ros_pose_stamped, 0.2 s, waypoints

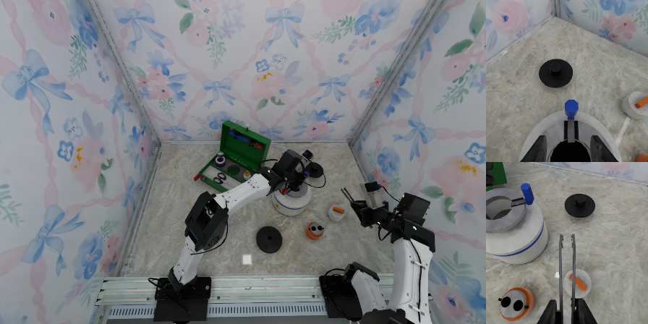R 239 -336 214, 74 23 -63, 30 -95 0, 20. L 383 -158 211, 48 -67 -57, -81 -59 1, 41. Camera -94 95 902, 61 -2 -79, -1 -100 1
right_pose: {position: {x: 0.2393, y: -0.3364, z: 0.2138}, orientation: {x: -0.893, y: -0.138, z: -0.423, w: 0.063}}
right_gripper: {position: 0.0197}
left_pose: {position: {x: 0.3832, y: -0.1577, z: 0.2107}, orientation: {x: 0.791, y: -0.400, z: 0.410, w: 0.213}}
left_gripper: {position: 0.0406}

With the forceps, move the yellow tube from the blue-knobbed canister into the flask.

right_pose: {position: {x: 0.2335, y: -0.3335, z: 0.2159}, orientation: {x: -0.887, y: -0.146, z: -0.431, w: 0.073}}
right_gripper: {position: 0.0179}
left_pose: {position: {x: 0.3846, y: -0.1668, z: 0.2011}, orientation: {x: 0.788, y: -0.404, z: 0.413, w: 0.212}}
left_gripper: {position: 0.0392}
